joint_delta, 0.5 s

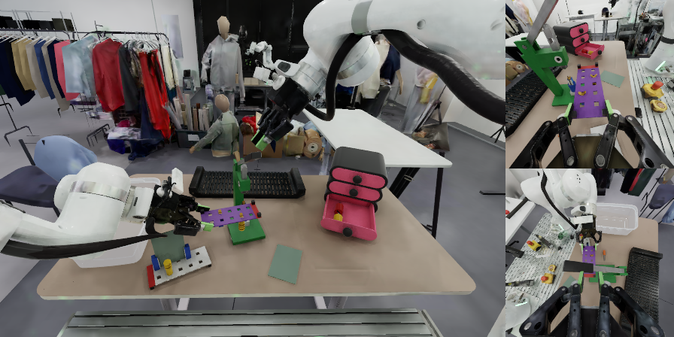R joints 42 -4 -15 -105 39 104 -88, 443 -22 345, -20 61 -77, 96 29 -2, 31. L joints -54 -23 30 -159 -97 146 138, 379 117 133, 25 -86 -45, -96 -28 0, 71. Camera -118 11 589, 86 -3 -50, -2 -100 2

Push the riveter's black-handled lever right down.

R513486521510461505553499 L500500500500500500500460
